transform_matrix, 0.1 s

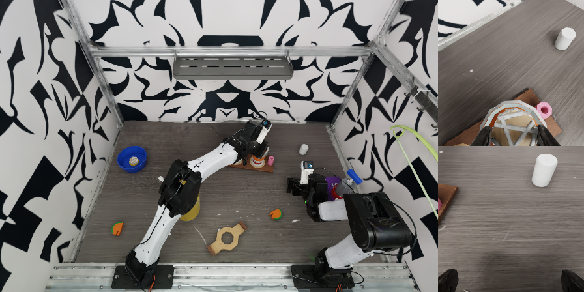R 364 -303 42, 85 -5 -52, -3 -100 5, 91. L 473 -133 138, 57 -53 -63, -68 -74 0, 39. Camera -151 59 883, 64 -1 -77, -1 -100 1
right matrix: 0.522 -0.027 0.852 0.364 0.024 -0.999 -0.047 -0.303 0.853 0.045 -0.521 0.042; gripper: 0.091
left matrix: 0.463 -0.676 0.573 0.473 -0.424 -0.737 -0.527 -0.133 0.778 0.001 -0.628 0.138; gripper: 0.039

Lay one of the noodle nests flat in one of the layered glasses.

right matrix: 0.522 -0.028 0.853 0.364 0.024 -0.999 -0.047 -0.303 0.853 0.045 -0.520 0.042
left matrix: 0.460 -0.676 0.575 0.471 -0.417 -0.737 -0.533 -0.132 0.784 0.005 -0.621 0.127; gripper: 0.037
